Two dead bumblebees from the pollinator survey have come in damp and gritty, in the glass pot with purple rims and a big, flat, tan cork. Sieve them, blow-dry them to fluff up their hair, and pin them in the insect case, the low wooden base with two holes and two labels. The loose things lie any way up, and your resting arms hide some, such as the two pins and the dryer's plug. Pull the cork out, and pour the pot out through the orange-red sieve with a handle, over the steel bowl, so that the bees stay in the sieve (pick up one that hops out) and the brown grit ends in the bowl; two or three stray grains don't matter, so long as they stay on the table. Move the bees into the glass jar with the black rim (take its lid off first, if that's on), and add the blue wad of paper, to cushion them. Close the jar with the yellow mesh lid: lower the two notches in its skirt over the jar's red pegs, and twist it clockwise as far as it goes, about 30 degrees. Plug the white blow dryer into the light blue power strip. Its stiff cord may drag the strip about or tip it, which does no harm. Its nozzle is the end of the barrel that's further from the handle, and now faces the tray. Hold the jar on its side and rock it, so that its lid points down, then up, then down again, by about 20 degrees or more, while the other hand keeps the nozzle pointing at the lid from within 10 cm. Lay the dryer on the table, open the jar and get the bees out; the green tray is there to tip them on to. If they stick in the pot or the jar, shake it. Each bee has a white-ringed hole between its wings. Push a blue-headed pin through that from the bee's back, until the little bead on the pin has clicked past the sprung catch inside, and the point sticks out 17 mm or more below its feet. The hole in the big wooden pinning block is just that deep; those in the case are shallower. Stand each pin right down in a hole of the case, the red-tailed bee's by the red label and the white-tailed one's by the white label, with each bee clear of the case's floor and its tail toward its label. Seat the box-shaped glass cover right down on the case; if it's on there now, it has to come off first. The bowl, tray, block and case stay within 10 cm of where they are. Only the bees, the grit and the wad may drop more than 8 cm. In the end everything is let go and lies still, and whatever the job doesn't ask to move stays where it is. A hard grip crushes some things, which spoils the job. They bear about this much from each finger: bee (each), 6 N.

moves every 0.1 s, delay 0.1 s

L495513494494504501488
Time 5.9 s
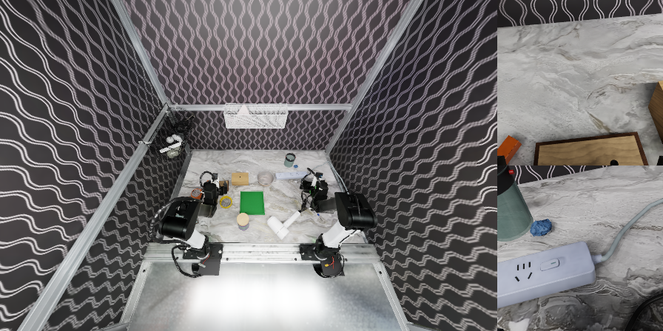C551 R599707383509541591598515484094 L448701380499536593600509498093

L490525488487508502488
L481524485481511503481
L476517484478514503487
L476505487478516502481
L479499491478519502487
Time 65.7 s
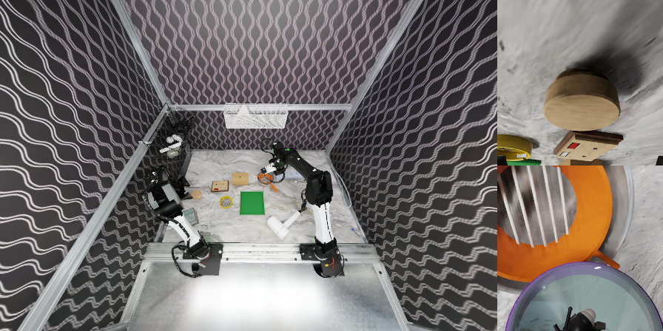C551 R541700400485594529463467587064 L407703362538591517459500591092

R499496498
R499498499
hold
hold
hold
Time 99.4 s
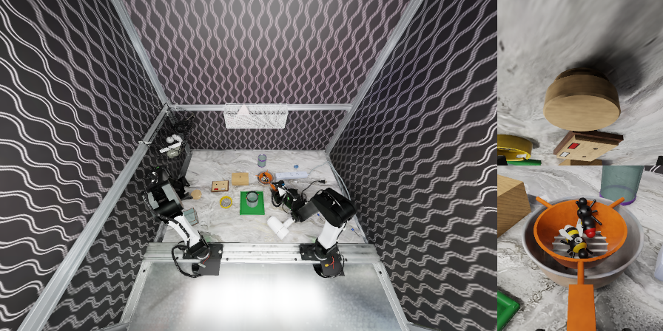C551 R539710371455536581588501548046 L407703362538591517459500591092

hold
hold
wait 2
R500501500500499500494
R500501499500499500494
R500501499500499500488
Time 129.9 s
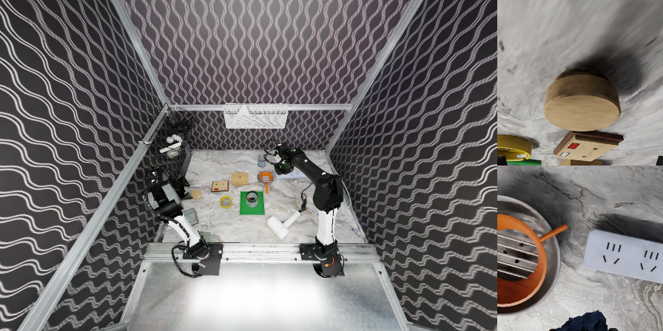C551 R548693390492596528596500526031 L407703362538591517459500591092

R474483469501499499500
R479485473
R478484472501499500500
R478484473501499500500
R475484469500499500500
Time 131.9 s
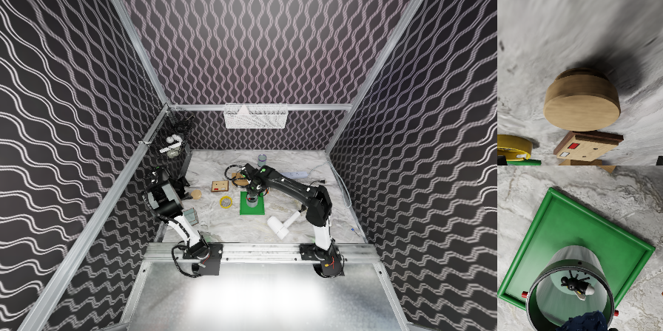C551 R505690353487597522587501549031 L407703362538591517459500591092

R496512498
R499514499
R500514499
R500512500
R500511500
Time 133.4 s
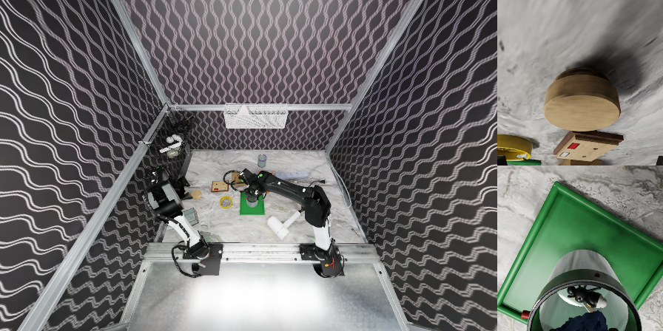C551 R504697352487596523587501549031 L407703362538591517459500591092

hold
hold
hold
R500500499500499500515
R500500499500499500515
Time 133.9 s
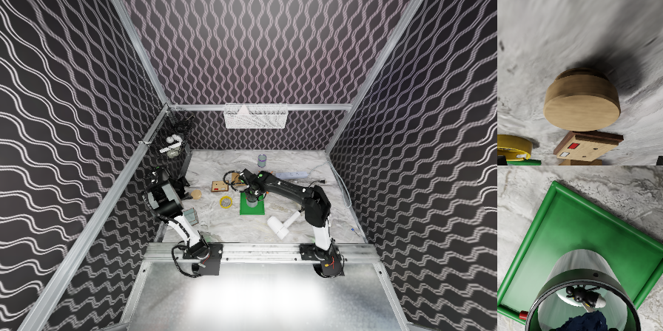C551 R504698352487596523588500548035 L407703362538591517459500591092

R500500499500499500510
hold
hold
hold
R510484500499498499500
R521470500499497498500
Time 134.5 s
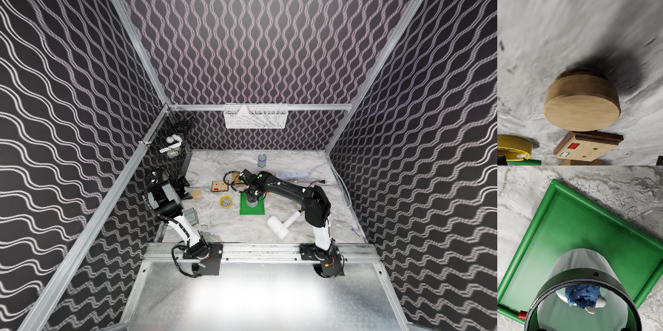C551 R504698352488597523587500549045 L407703362538591517459500591092

R533469506498493497500
R541468513498490497500
R543473517497489497500
R543481515497487497500
R541486511496486497500
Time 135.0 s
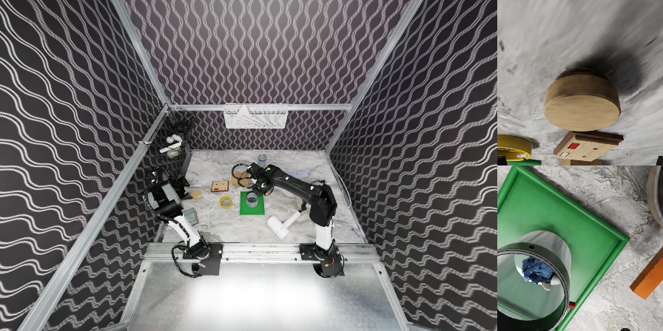C551 R517693356493598519583495555045 L407703362538591517459500591092

R543487509496485497500
R546489508496486497500
R546492508496486496500
R546493508496486496500
R544494508496486497500
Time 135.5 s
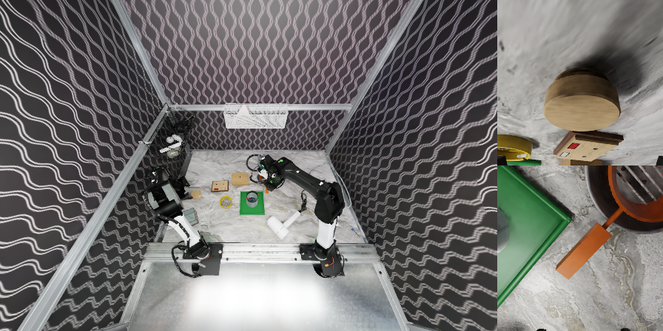C551 R534692363497599515575493566045 L407703362538591517459500591092

R545495507496486497500
R545494507496487498500
R544494507496487498500
R544494507496487498500
R544495507496487498500
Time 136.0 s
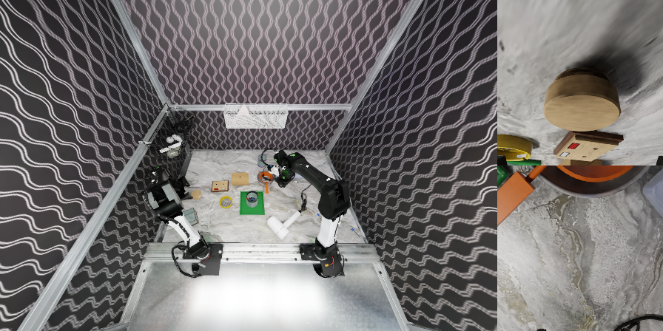C551 R554693369502599510565491575045 L407703362538591517459500591092

R529495502497490499500
R529496503497490499500
R532498504496490498500
R540499507496489498500
R532498506496493498500
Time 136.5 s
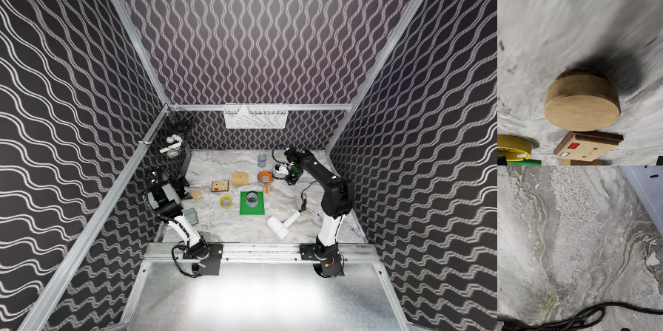C551 R565693372503600508557492582045 L407703362538591517459500591092

R532500508496492498500
R533502509496490497500
R539505510495489497500
R532504506495492497500
R532503507495492497500
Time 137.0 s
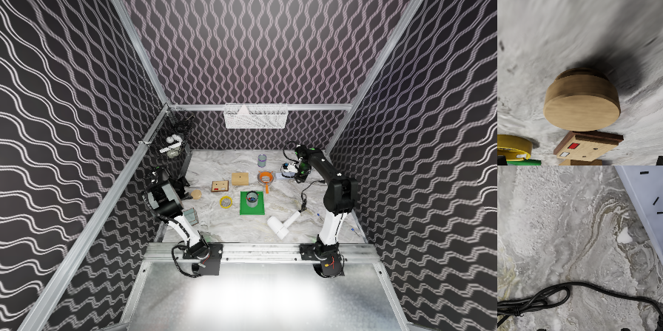C551 R580694376507600506550492586045 L407703362538591517459500591092

R533503507495490497500
R540504510495489497500
R547506510494490496500
R548507510494489495500
R544508510493487495500
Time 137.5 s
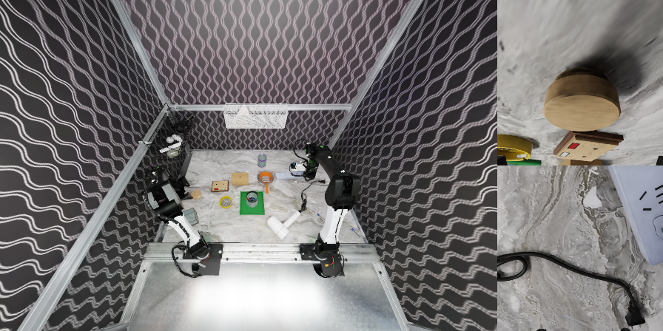C551 R594696381511599504541492591045 L407703362538591517459500591092

R542508509493486495500
R543508509493486496500
R541508507493487496500
R531506503494490497500
R525506502494491497500
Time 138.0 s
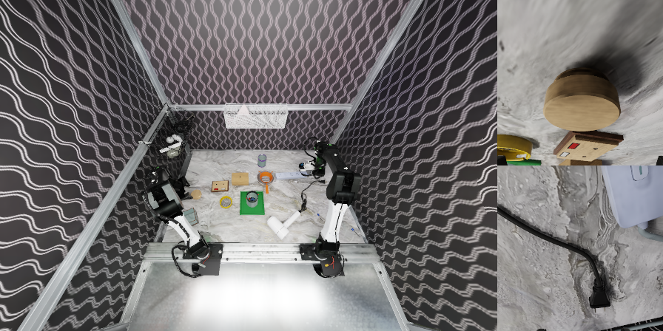C551 R611699387517598502528493596045 L407703362538591517459500591092

R521506501494492498500
R520506502495493498500
R520507500494494499500
R518506498495495499500
R515505499495496499500
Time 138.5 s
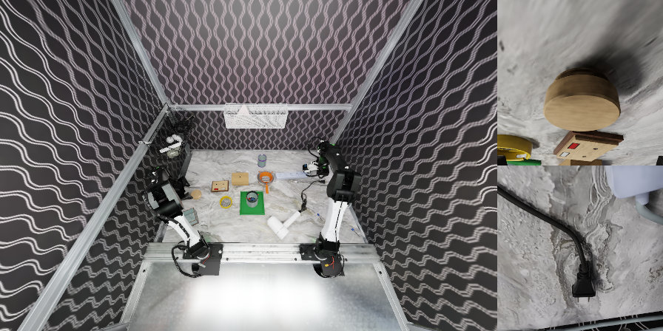C551 R618701390521598501519495598045 L407703362538591517459500591092

R512504498495496500500
R512504499496497500500
R512505497496497500500
R512505496495498500500
R510504496496499500500
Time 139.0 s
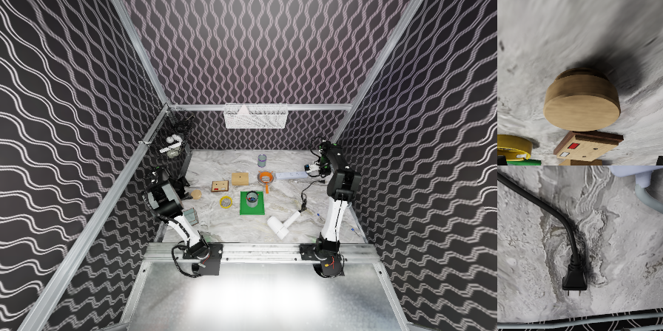C551 R622702391523597501515496599045 L407703362538591517459500591092

R507504496496500501500
R505503494496500501500
R504503495497500501500
R504503494497500502500
R504503494497500502500
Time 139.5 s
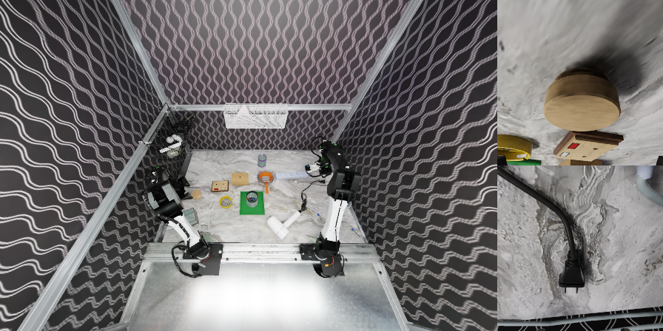C551 R623702391524597501513496599045 L407703362538591517459500591092

R503503495497501502500
R501503496497501501500
R498502498
R498500499
R498499500
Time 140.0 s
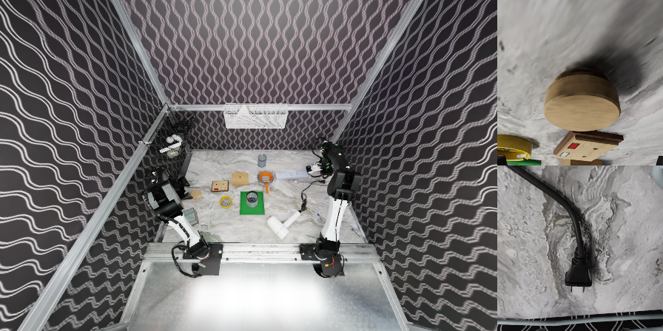C551 R624703390523597497514499599045 L407703362538591517459500591092

R498499501
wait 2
R504510504
R507520507501502499500
R508529505502503499500
R508532502503503498500
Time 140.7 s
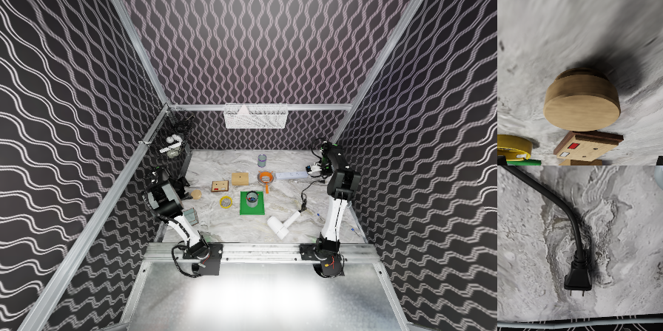C551 R625705390523597497514500599045 L407703362538591517459500591092

R508525500502503499500
R508517503504503498500
R509511506505502498500
R507515501504502498500
R507511500503502499500
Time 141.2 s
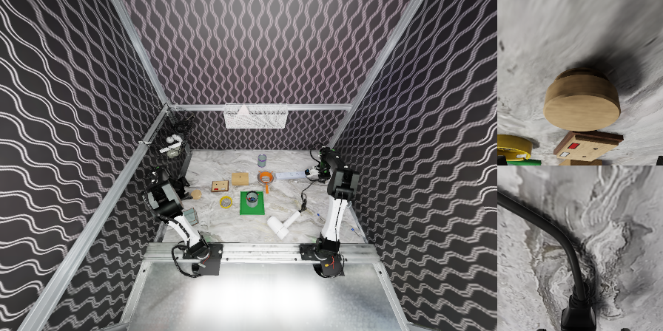C551 R626715390523597496516500599045 L407703362538591517459500591092

R507508501503502499500
R507504503503501498500
R506507501
R505509498
R505510498
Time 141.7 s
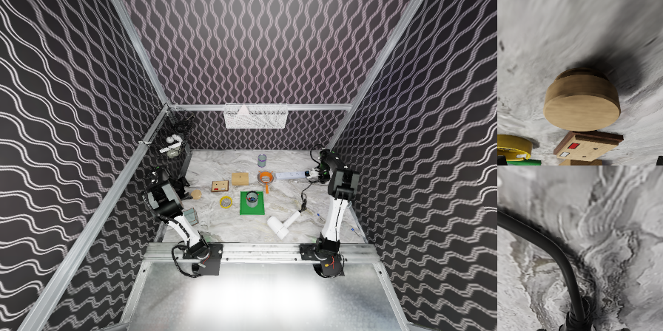C551 R627719389524597497517499599045 L407703362538591517459500591092

R505507498
R505504500
R505503499
R505502499
R504502498
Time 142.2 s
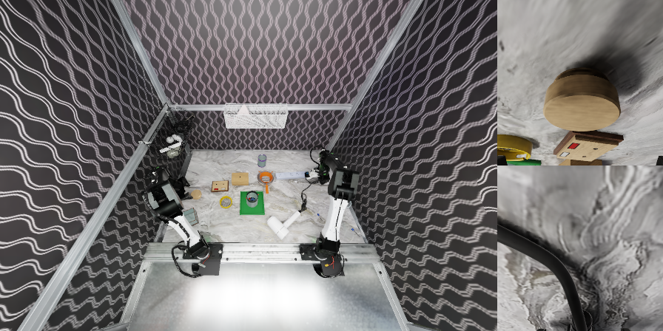C551 R627720389524597498517498598045 L407703362538591517459500591092

R504502498
R503501498
R502499500
R501498501
R501498501
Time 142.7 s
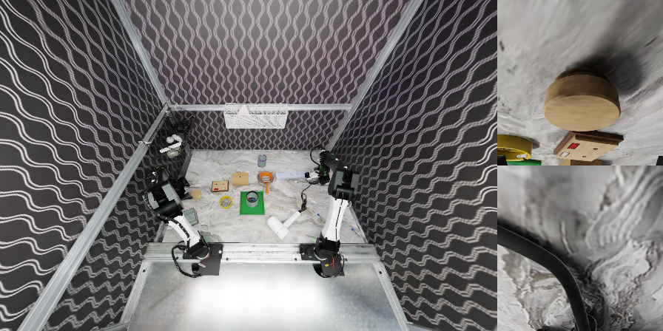C551 R628721389525597497518498598045 L407703362538591517459500591092

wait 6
R500499500501500500491
R500499500501500501491
R500499501501500501482
R500499502501500501482
R499499501500500500482
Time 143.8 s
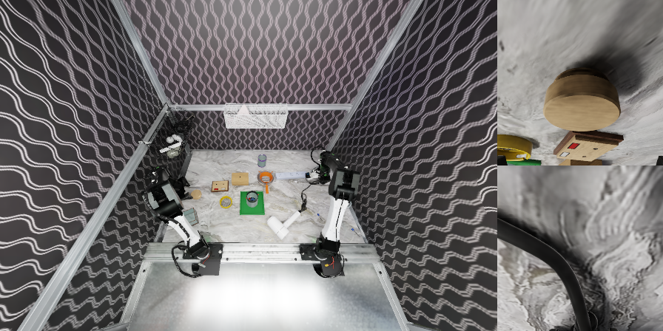C551 R629721389525597498518497598028 L407703362538591517459500591092

R498499501500500500483
R498499501500500500491
R498499501500500500484
R498499501500500500491
R499499500500500500491
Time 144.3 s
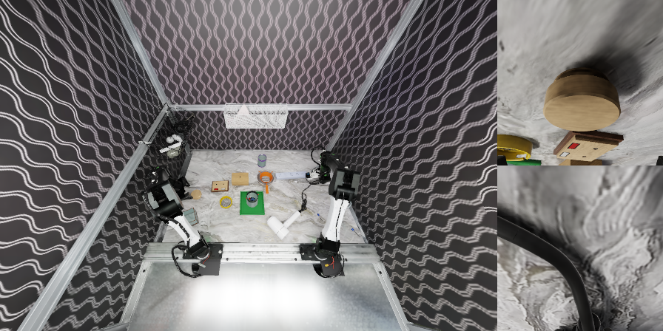C551 R629721389525597498518497598024 L407703362538591517459500591092

R499499500500500500491
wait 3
R499485496
R498472493
R496462498501501501490
R494455505504502502490
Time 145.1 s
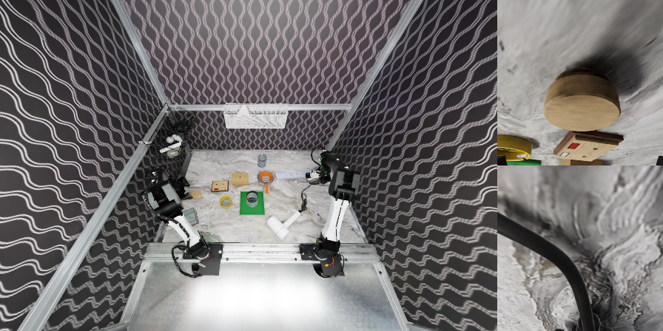C551 R629719388525597497518499598024 L407703362538591517459500591092

R489464510509506507490
R482477508511509511490
R478487506514512515490
R477491505517513517490
R477493505519514518490
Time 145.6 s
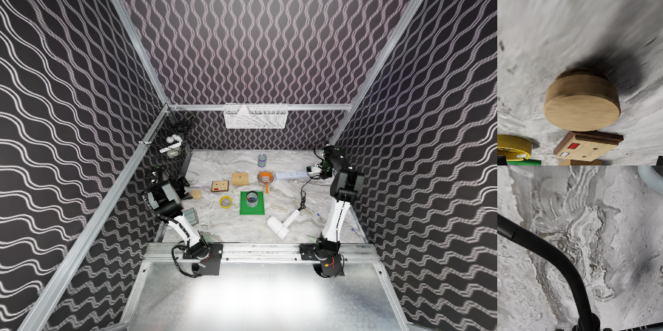C551 R625709390517598505526491596024 L407703362538591517459500591092

R477491508521514518490
R480490511522515518490
R480490513523515518490
R480489514523515519490
R480488514524515519490
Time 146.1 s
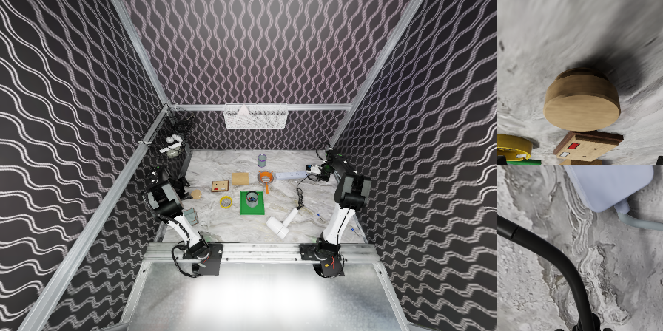C551 R616708388500597523545480587024 L407703362538591517459500591092

R480486515524515519490
R481485516525515519490
R480484517525515519490
R480483517525515519490
R481481517526515519490
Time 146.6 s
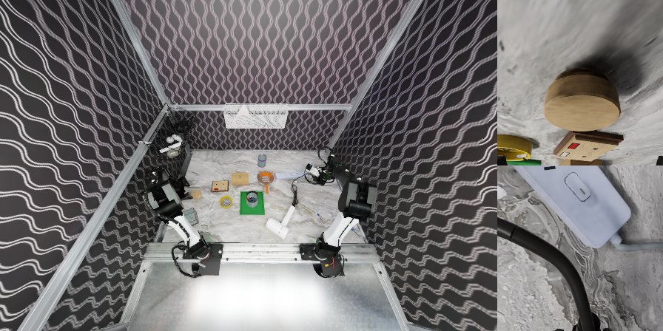C551 R609708387488589543565474572024 L407703362538591517459500591092

R481479518526514519490
R481476519527514519490
R482474519527514518490
R480473519528514518490
R480471518529513518490
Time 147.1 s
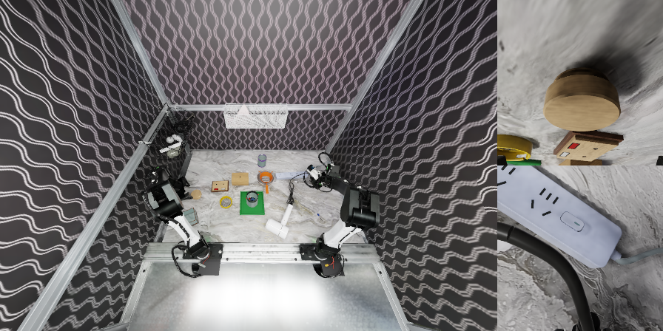C551 R603708386484576563582475551024 L407703362538591517459500591092

R481469518529514518490
R482467517530514518490
R482467515530514518490
R483468512530515518490
R485469511530516517490
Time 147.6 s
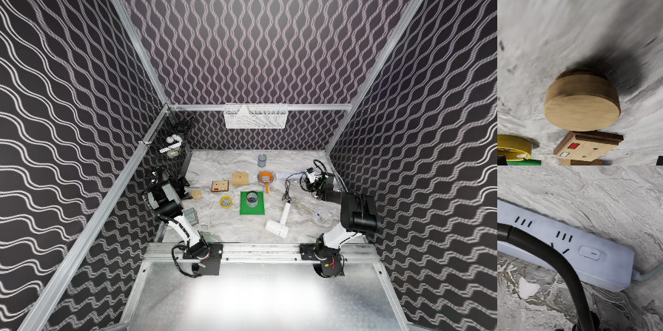C551 R595708385483557580593483532024 L407703362538591517459500591092

R487469511529516516490
R492471512526514513490
R496476510522512511490
R498478508520510509490
R497480506518509508490
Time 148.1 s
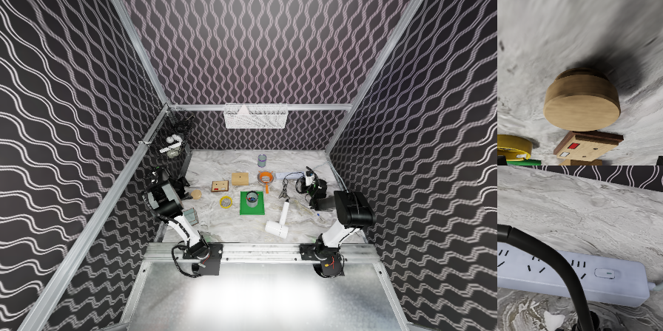C551 R589706385489539592599493515024 L407703362538591517459500591092

R496483504517508507490
R495484503516507507490
R496485502515507507490
R498484502514505506490
R500483502512504504490
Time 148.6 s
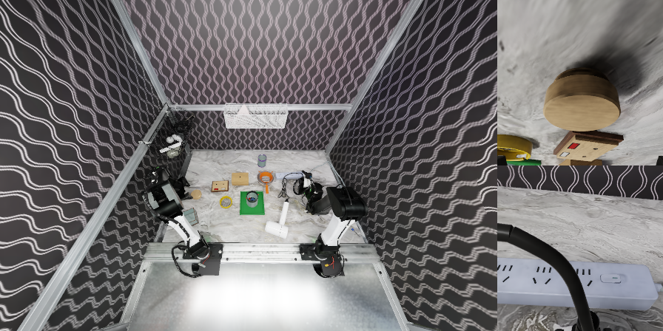C551 R586707386493529595600498508024 L407703362538591517459500591092

R501482503510503503490
R501484502509502502490
R500486501508502502490
R500487501508501502490
R500489501506501502490
